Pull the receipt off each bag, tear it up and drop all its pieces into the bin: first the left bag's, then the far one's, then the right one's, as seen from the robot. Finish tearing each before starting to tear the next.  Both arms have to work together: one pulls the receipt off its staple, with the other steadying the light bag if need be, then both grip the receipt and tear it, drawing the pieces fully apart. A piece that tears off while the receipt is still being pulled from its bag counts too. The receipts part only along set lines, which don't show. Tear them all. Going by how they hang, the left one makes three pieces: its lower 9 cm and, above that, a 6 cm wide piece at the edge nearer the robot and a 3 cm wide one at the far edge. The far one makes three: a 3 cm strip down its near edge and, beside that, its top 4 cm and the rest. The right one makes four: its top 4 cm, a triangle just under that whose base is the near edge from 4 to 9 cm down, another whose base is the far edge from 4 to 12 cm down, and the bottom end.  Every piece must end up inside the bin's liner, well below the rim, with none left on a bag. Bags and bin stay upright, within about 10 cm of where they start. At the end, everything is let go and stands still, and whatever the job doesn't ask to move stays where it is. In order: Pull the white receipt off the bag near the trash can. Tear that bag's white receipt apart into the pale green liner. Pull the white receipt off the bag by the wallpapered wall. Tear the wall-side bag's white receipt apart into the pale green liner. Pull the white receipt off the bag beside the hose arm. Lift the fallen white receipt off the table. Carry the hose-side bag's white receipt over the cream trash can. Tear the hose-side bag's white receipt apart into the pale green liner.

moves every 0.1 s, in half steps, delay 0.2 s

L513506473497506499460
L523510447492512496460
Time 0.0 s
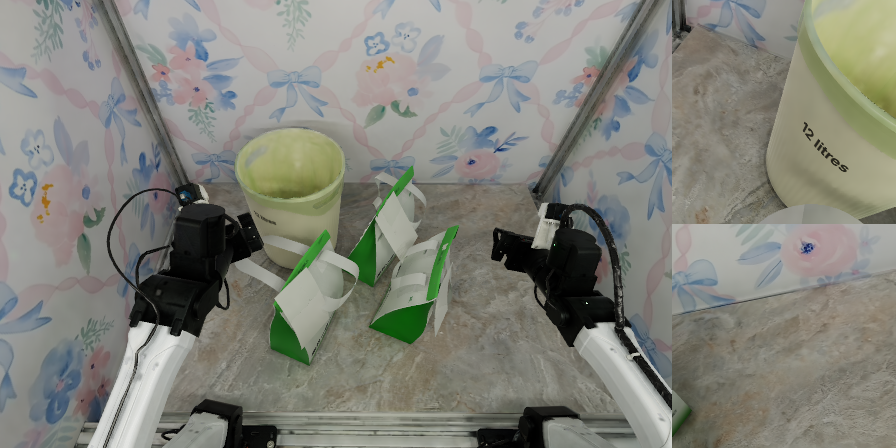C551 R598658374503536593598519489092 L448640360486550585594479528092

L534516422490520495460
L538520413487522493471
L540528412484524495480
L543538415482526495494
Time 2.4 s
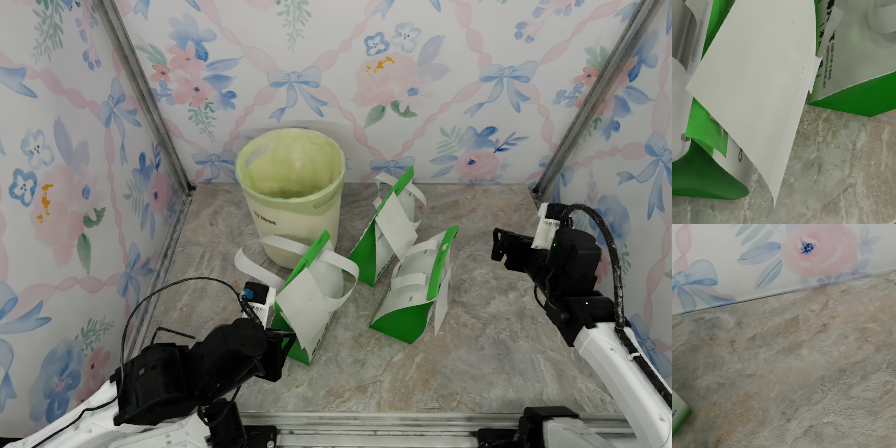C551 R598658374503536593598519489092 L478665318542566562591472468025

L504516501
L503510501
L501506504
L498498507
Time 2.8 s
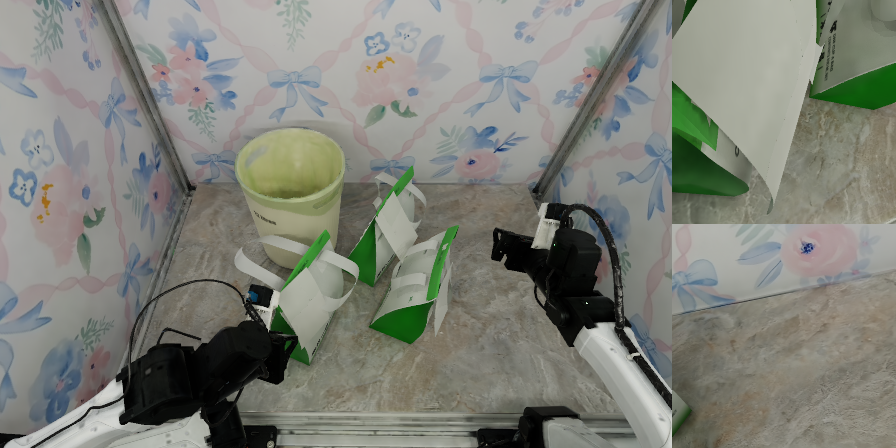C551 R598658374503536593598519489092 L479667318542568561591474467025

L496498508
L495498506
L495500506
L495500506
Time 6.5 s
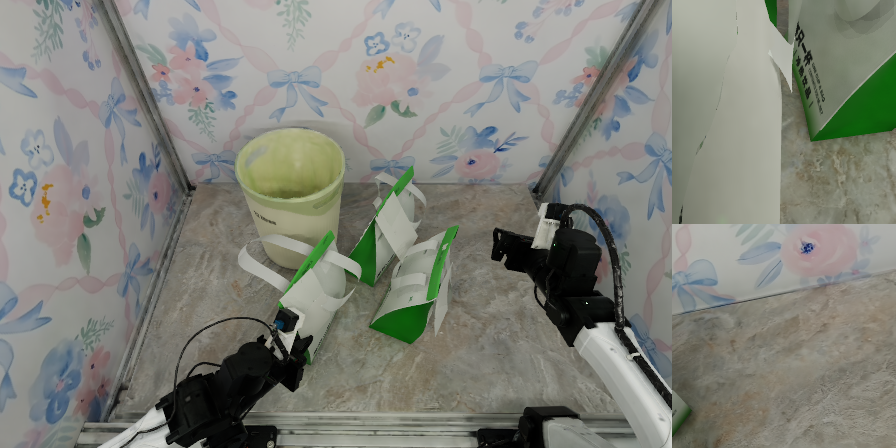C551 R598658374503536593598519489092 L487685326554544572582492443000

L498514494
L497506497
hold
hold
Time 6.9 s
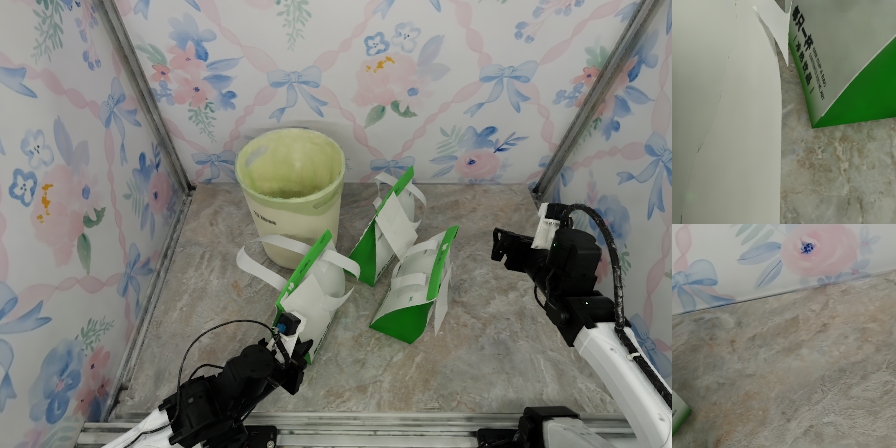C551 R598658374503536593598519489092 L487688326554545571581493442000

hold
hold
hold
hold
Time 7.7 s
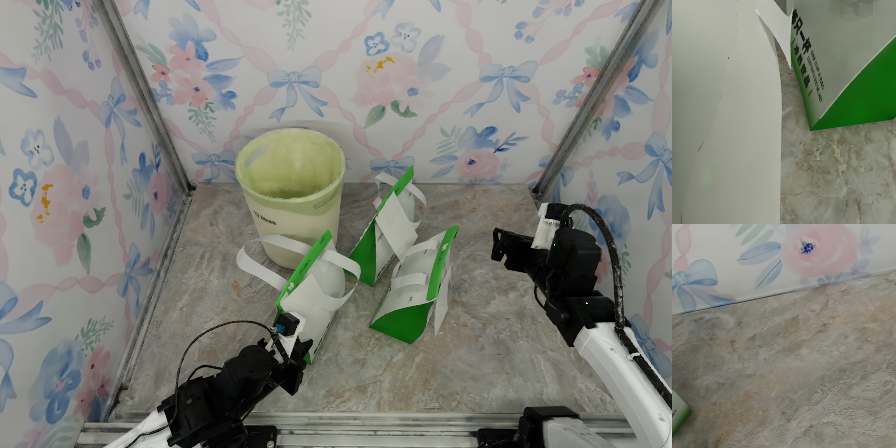C551 R598658374503536593598519489092 L486687325555544571581492442000

hold
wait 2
L505502494500496506500
L509506489497492511500
L522480483505502517500
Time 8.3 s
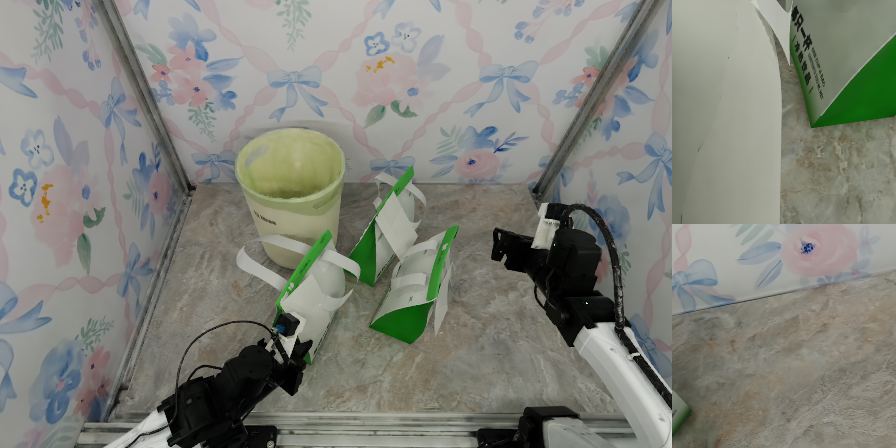C551 R598658374503536593598519489092 L487688325555545571581493442000

L523446487517506520500
L530406495528510514500
L534392500532514515500
L528396514532510522500
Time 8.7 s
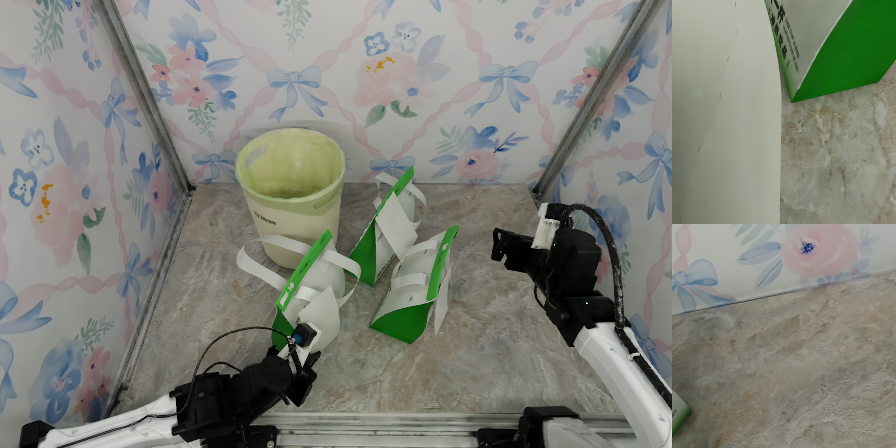C551 R598658374503536593598519489092 L492686320555550567576504435000

L522400529533508525500
L520402538533508525500
L519404542532510528500
L517406547531510526500
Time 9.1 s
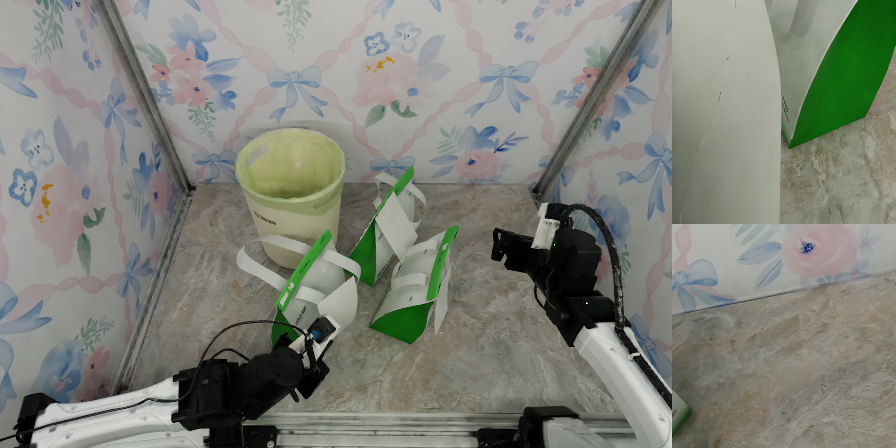C551 R598658374503536593598519489092 L498671322555546570569521431000

L519408547531512524500
L515412548532512522500
L514412550531512520500
L513410557532512515500
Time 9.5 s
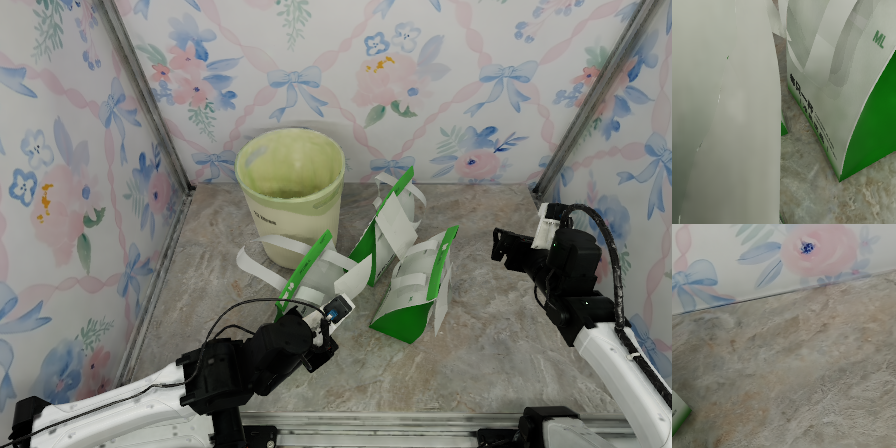C551 R598658374503536593598519489092 L499659330550544575564540434000

L513406561533512513500
R479482513505492488460 L510410566535514512500
R460466525507484477460 L509412568537516512500
R439450534513476467472 L506418574540516513500
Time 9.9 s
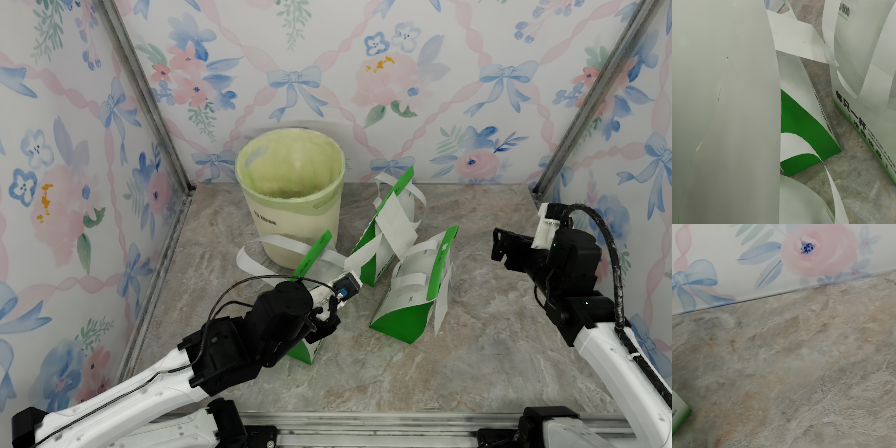C551 R598658374503536593598518490074 L499650340547539579557555439000

R429436535517474461493 L506420574540518515500
R428430531521472460500 L504416574542518514500
R427432527521472460500 L503414577544520514500
R427434527520474462500 L501418577546520513500
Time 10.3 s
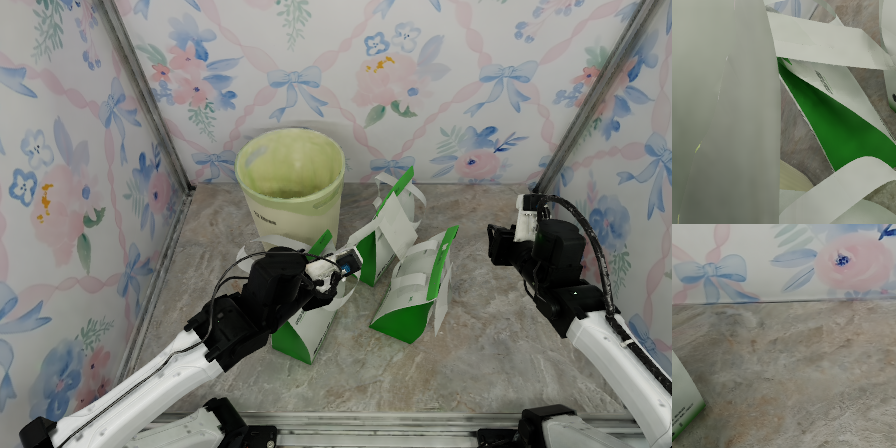C551 R586654378494534594600503505047 L497645353545534582548569445000

R424438526520474462500 L499420578547522515500
R422440526522474462500 L499420578548522514500
R422440524524474461500 L497416578548522514500
R420442525525474461500 L495418579551522516500
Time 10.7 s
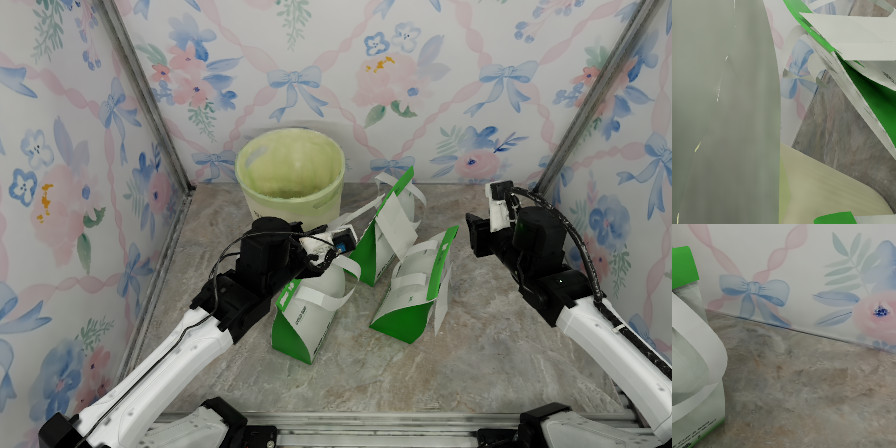C551 R572647381484530594596485521047 L494640367546527585538580454000

R419442523528474462500 L495418579551524516500
R417448524530474461500 L493422578552524517500
R415450522530474461500 L493422578552524517500
R412452521530474461500 L490426576552524519500
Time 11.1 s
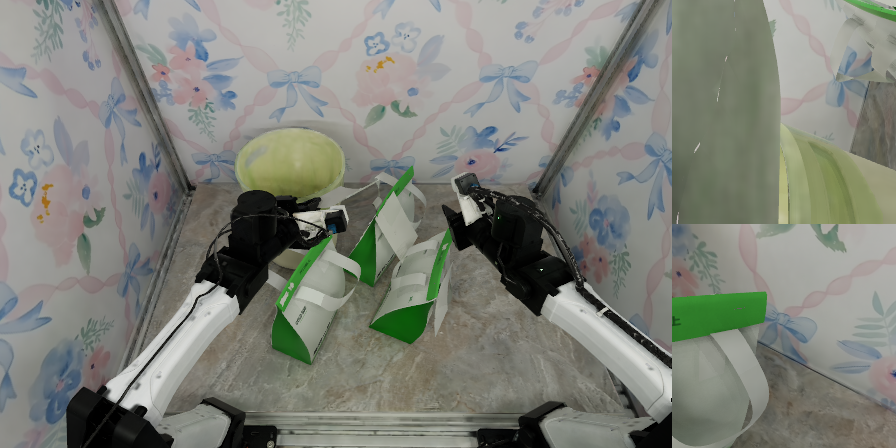C551 R559643384474525593587465534047 L491636381550517585527590466000

R414452520532474461500 L490426576554524519500
R414454518532474463500 L490430574554522519500
R414458518532474463500 L489434573552522519500
R411460517533474465500 L486436569553522521500
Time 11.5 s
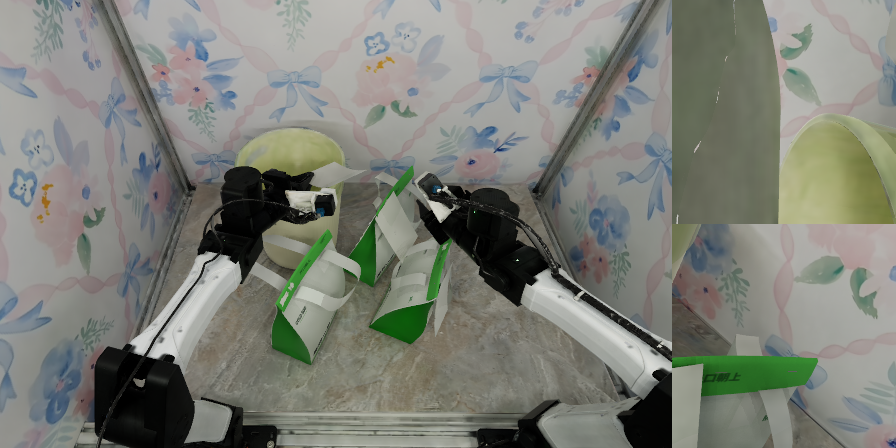C551 R545640386464521591572445541047 L487632395555507583515597482000

R410462515533474465500 L484438570555522521500
R412462513535474464500 L482446570555522521500
R409462511535474466500 L484454570553522521500
R409464510535474466500 L483462568553520521500
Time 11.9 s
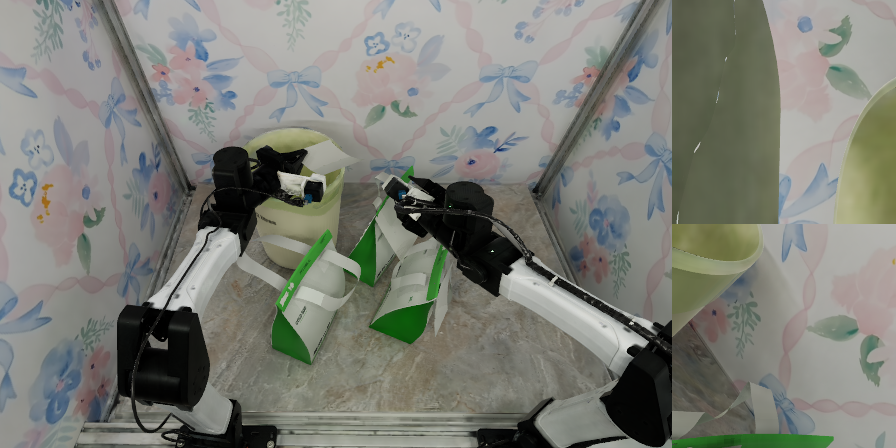C551 R532639389456518588555428542047 L484628408562496579505600501000

R406466508535472466500 L481466567555520521500
R406470508535472466500 L480470563555520521500
R406472508535472466500 L479474559553520523500
R406476506537472465500 L480472550549518523500
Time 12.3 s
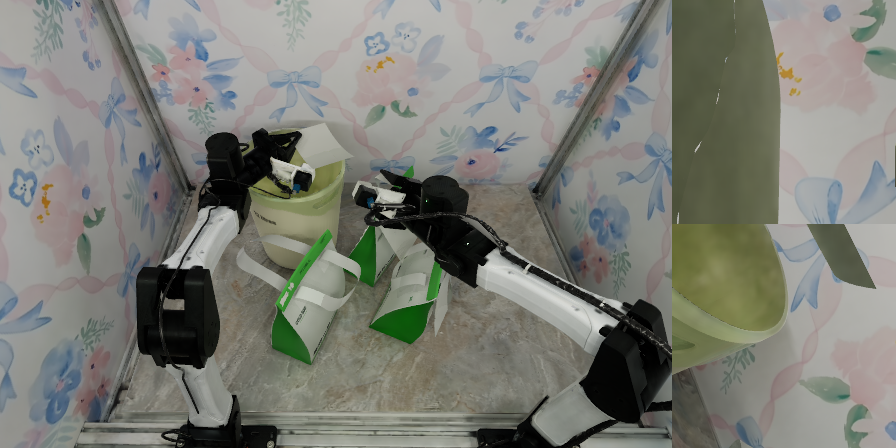C551 R518637390448515584535414537047 L480627420569487571496598522000

R409478505536474468500 L485470538544516520500
R434482502528480477500 L490472522533512513500
R442480501525482480500 L496480508521508508500
R450476501524484482500 L496488501514504504500
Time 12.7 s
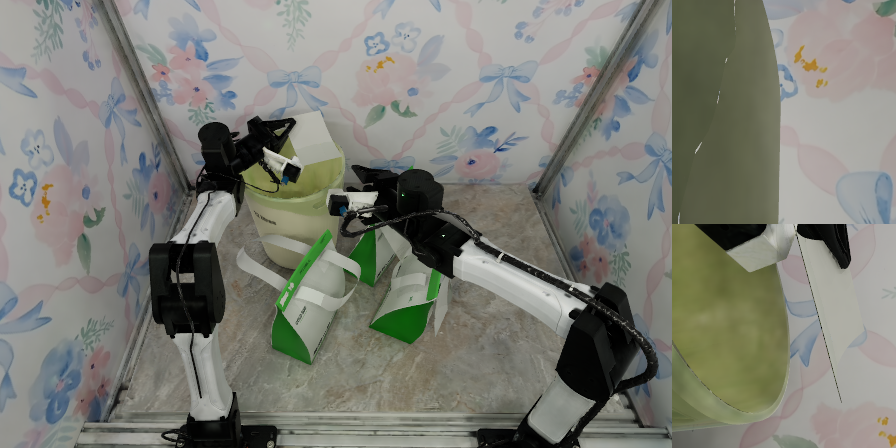C551 R506637392440513579516405528047 L477624428575480563490591541000

R449474503524484484500 L496490501509502503500
R456484499519486488500 L495494504507502502500
R464488499515488489500 L494496506
R468486497514490491500 L494496506
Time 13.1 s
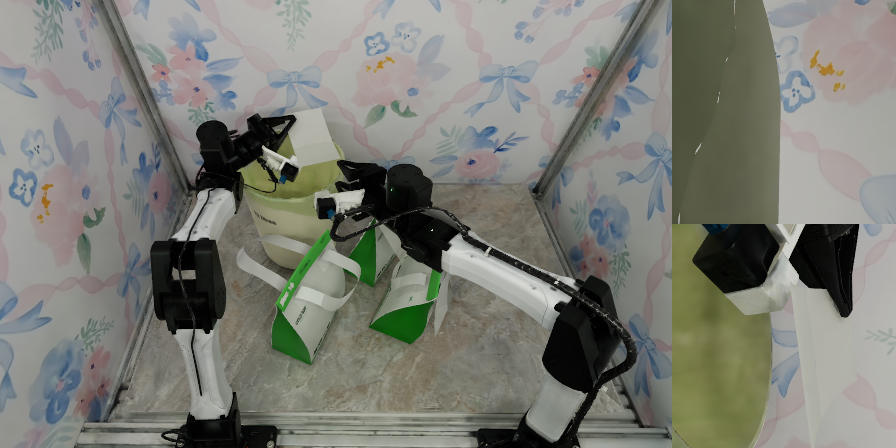C551 R501634393436511576506402519047 L478623427577478560490588545000

R468478499513492494500 L492498509
R470480497513492496500 L494502506
R470484499511492495500 L497502503
R470490499511492495500
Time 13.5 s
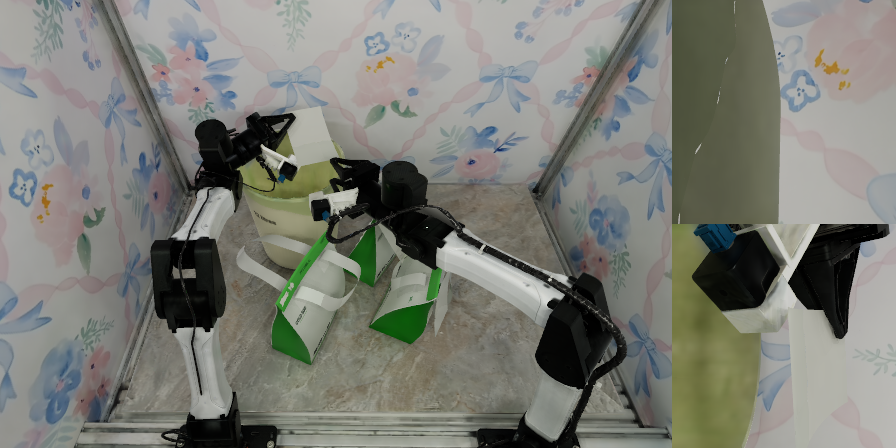C551 R498632393435509575502401513047 L477623428577477559489588547000

R475490499509492495500
R478494496505494496500
R482496497504494499500
R484498497
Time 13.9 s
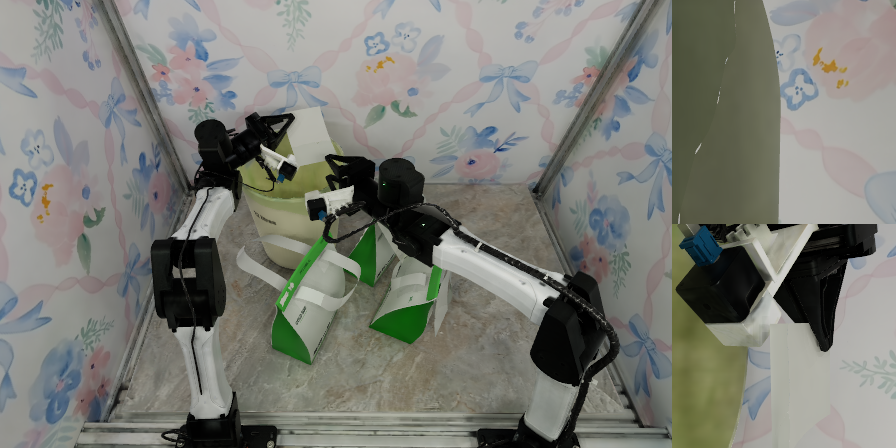C551 R496631393433508574499400510047 L477623428577478559489588547000

R484502497
R485502498
R487502498
R491500499
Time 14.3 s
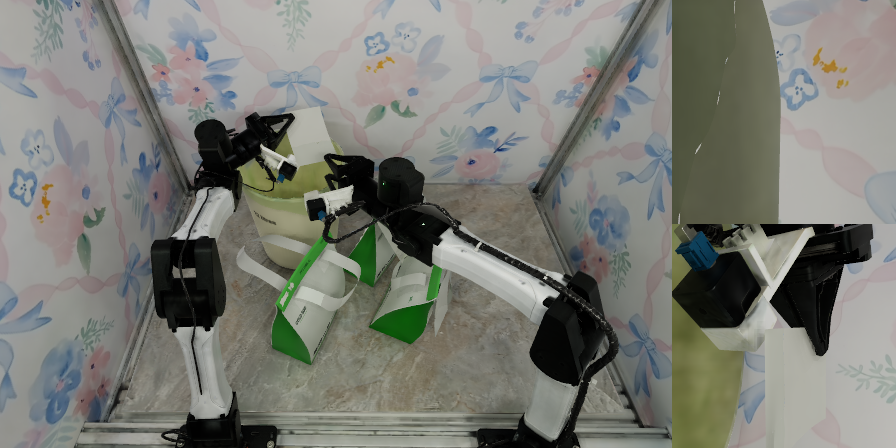C551 R495631393433507573499400509047 L477623428577478559489588547000

R496498499
R500494500
R500494500
hold
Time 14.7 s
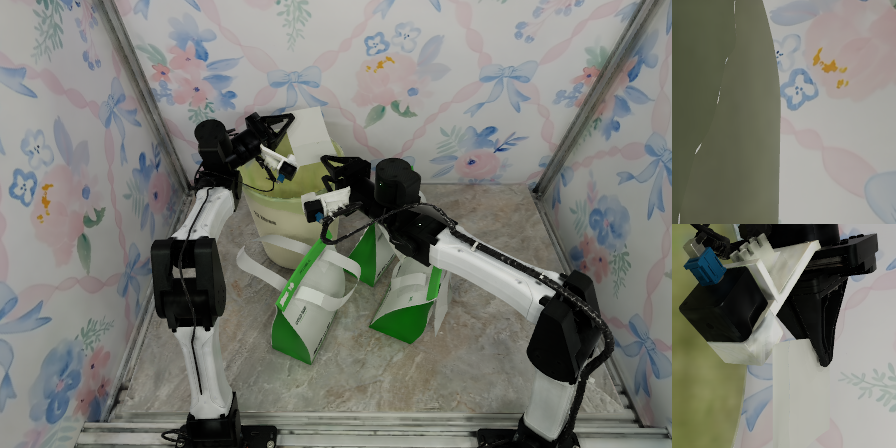C551 R494631393432507573499400509047 L477623428577478559489588547000

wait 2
R481516514497500499500
R463534530494500495500
R451534545494500495500
R451534551494500495500
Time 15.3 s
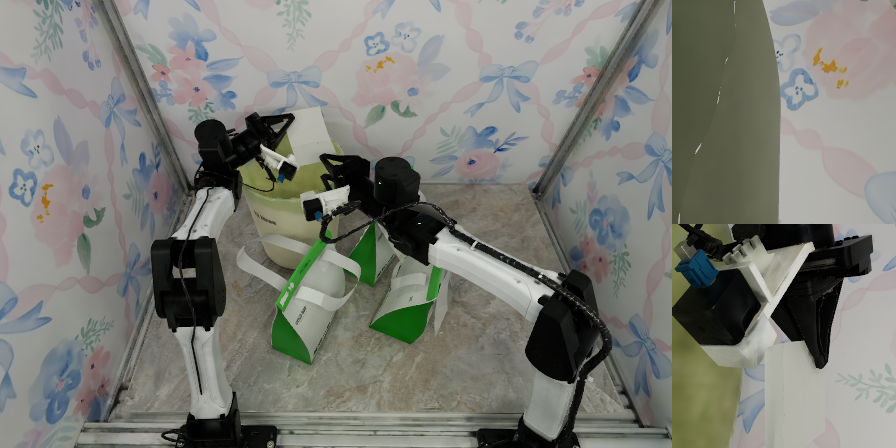C551 R492631395431506572499400508047 L477623428577478559489588547000

R473516534
R490494516499502498500
R505492503499502498460
R506494500500502500460
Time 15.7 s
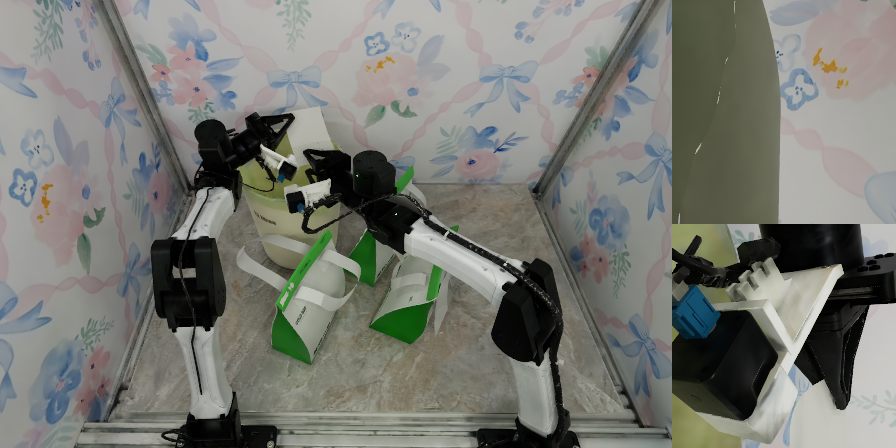C551 R485634401431507572499400509047 L477623428577478559489588547000

R506504500497502499474
R506504500
R506504500
R506504500
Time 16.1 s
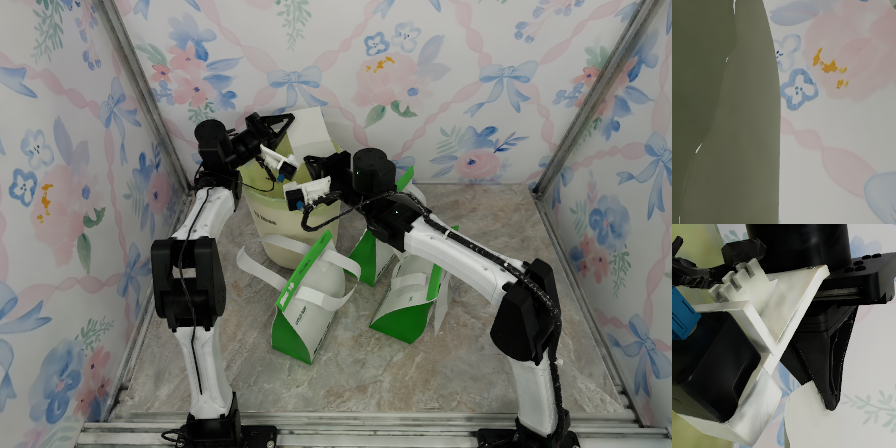C551 R485632401431506572499400508000 L477623428577478559490588547000

R506504500
R509500495 L499504509497500499500
R511496488498502501500 L495508516
R516492483 L492516528494500500500
R518488476501502502500 L488524535491498499500
R518482471 L483524541487496498500
R517474467502500506500 L483526539484498497500
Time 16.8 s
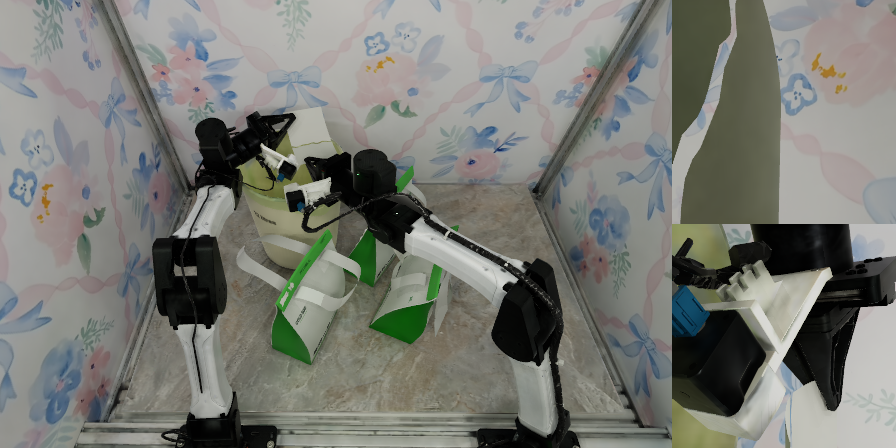C551 R486634400432508573498400509000 L477624430578478558490588547000

R508462470505498509500 L484518528480500498500
R501456477506496513500 L486516515480504498500
R497450482507496515500 L487514506480506498500
R499448484507496515500 L491514505482506497500
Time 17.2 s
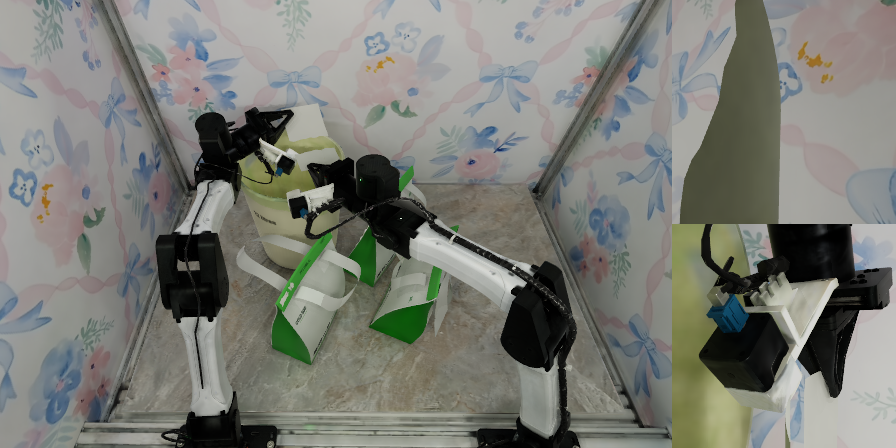C551 R486634397431509572498400510000 L475624435578481560490590542000

R501446483507496515500 L494518506482506497500
R498442482509496514500 L494520508482506497500
R500442481509496514500 L494522508483504499500
R501442483508496512500 L494520508485504498500
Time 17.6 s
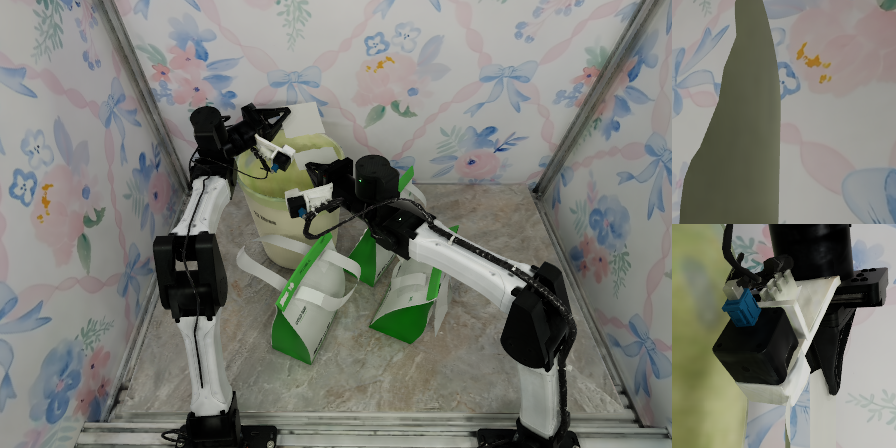C551 R486633397431507572500400510000 L475623434579483559492592537000

R503444484508498512500 L494522506489502499500
R504444486508498512500 L495522506491502499500
R505448488508498512500 L495522506492502500500
R507448487507498510500 L495522506494502500500
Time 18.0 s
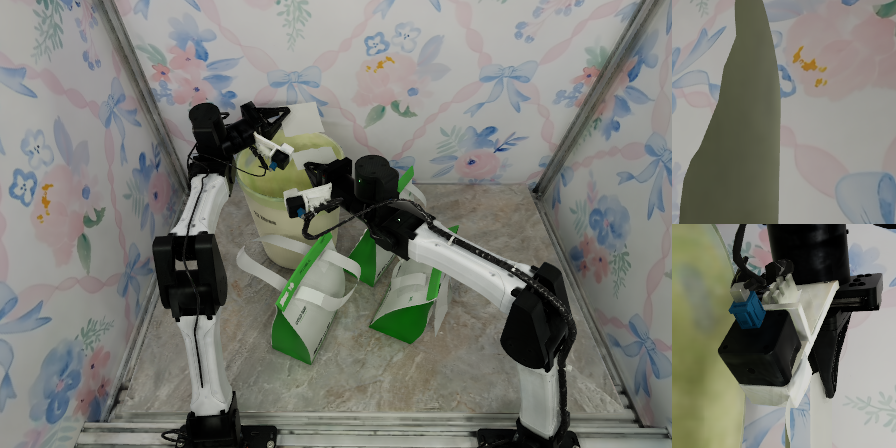C551 R485633396430506571501400509000 L474623435580484558493593535000

R507448487507498510500 L496520508494500500500
R507450487507498510500 L497512505
R505458490507498508500 L501504502
R502472493504498505500
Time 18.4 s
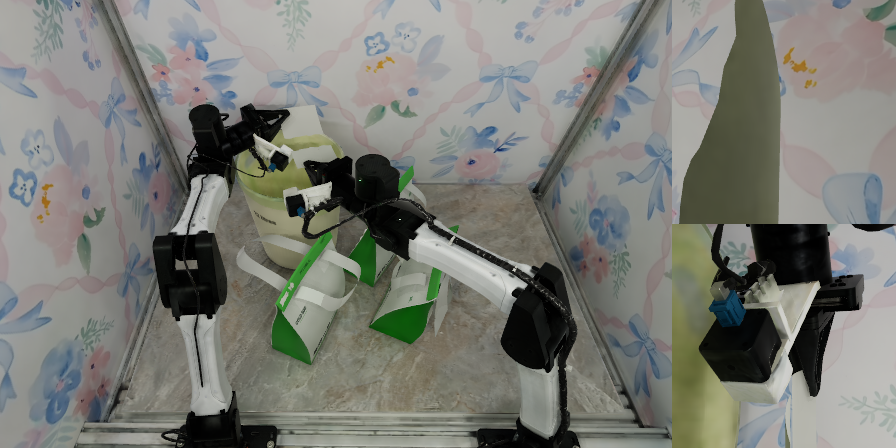C551 R486629396430504571503400508000 L474626436580486559493595532000

R499492498
R498508501
R499516503
R499516503
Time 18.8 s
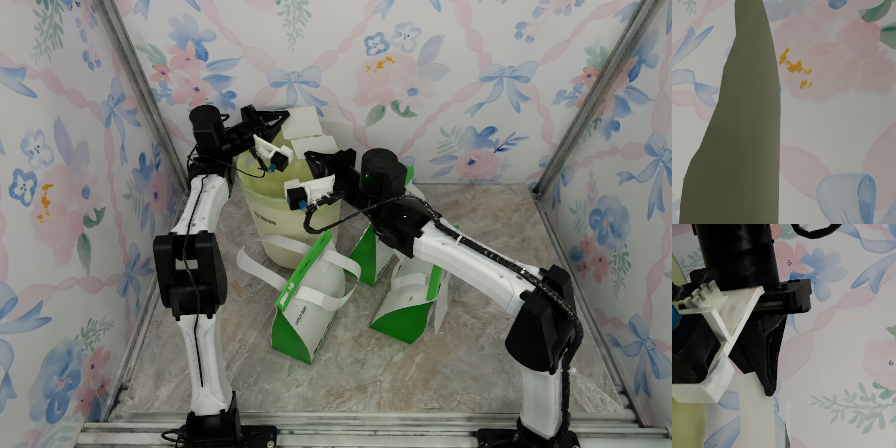C551 R486624395429499571507400505000 L474626436580486559493595531000

R499516503
R499516503
R499514503
R499514503
R499514503
R499514503
R499514503
R499512503
R499510503
R499510503
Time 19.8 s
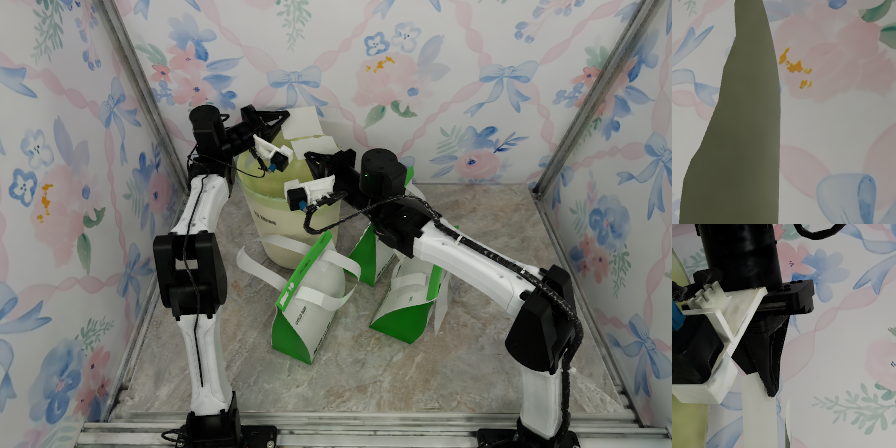C551 R486624395429500571506400506000 L474626436580486559493595531000

R499510503
R499508503
R499506503
hold
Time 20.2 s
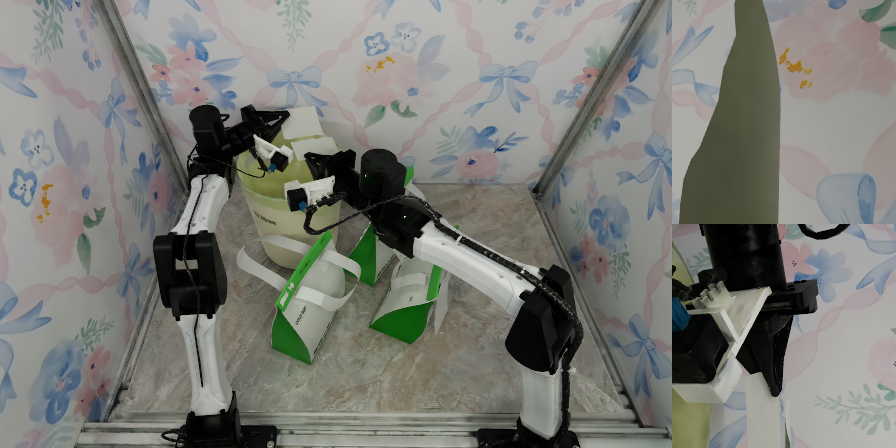C551 R486625395429501571505400506000 L474626436580486559493595531000

hold
L499498498500500500540
L499498498500500500540
L499498498500500500532
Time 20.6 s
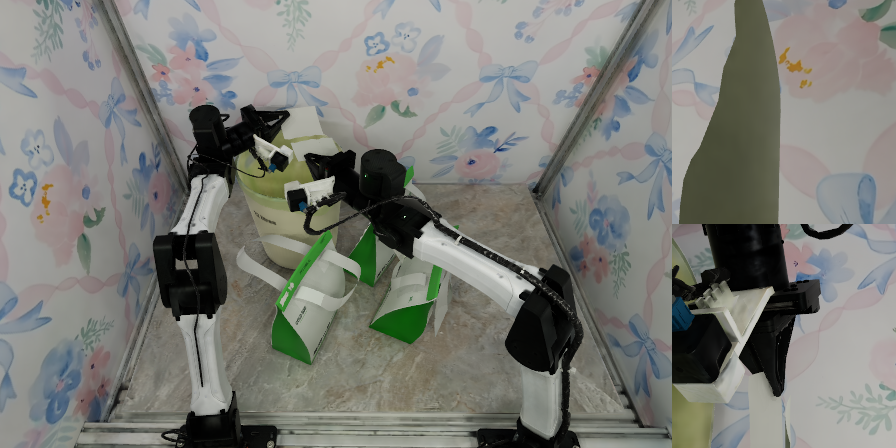C551 R486625395429501571505400506000 L474626436580486559493595531014

L499500498500500500507
L499498498
L500500500
L499500498
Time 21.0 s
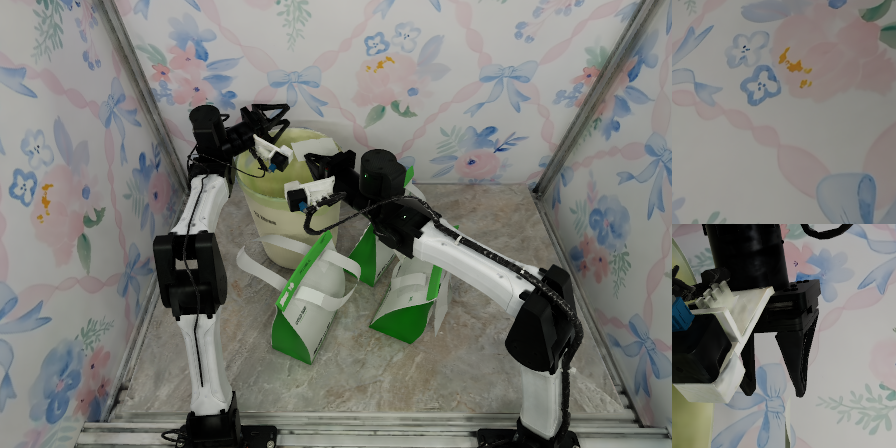C551 R486625395429501571505400506000 L474626436580486559493595531046

L499498498
R498502501467500535500 L492490473496496499500
R498502501435498568500 L483482447489490499500
R500502500407498598500 L475478420483486499500
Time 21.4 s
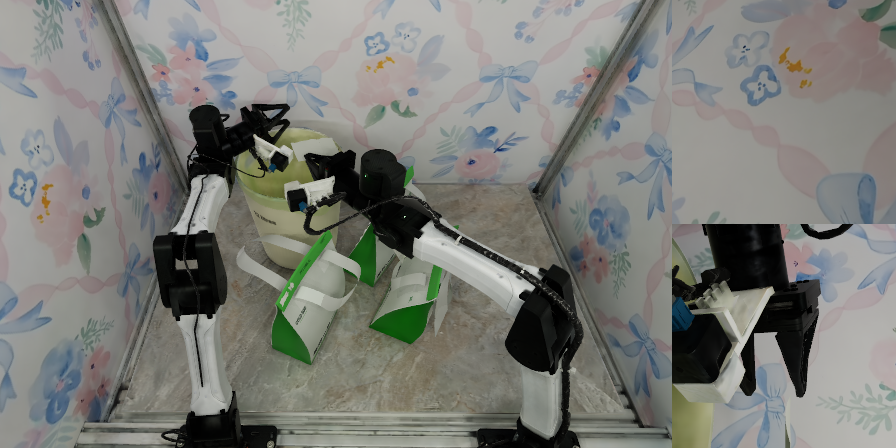C551 R486625394429501571508401509000 L474627435580487559493595530046

R498502501393498613500 L468464405485484498500
R498502501386496619500 L467466408487484498500
R498502501382496625500 L469488420484484497500
R498502501380496625500 L472510431480484496500
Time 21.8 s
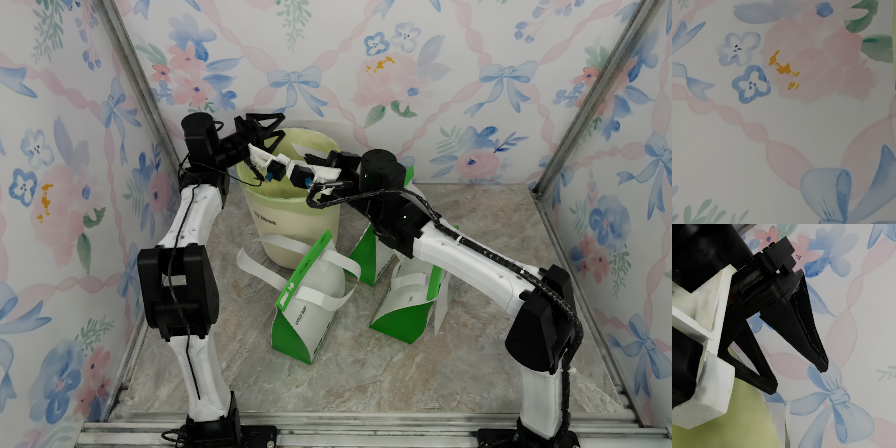C551 R486624394430499571551429549000 L470623422575492565493598521046

R500502500380496627500 L474522437477484494500
R498502501380496627500 L475518434477484493500
R500500500378496628500 L477510432481486491500
R500496500380498627500 L481502431484486490500
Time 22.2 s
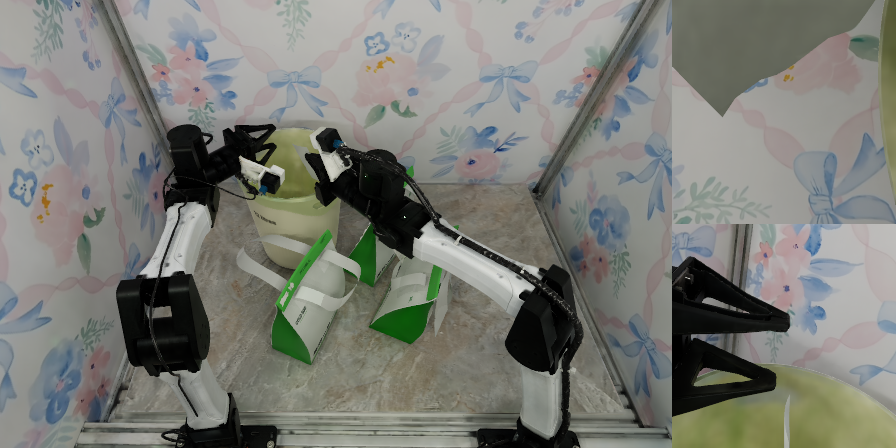C551 R486623395431499573573503569000 L467625411570497571493599511046

R500496500380498627500 L483502432486486490500
R500496500380498627500 L491500436490486488500
R500496500380496627500 L496496439494488487500
R498504528409496606500 L505488442502488487500
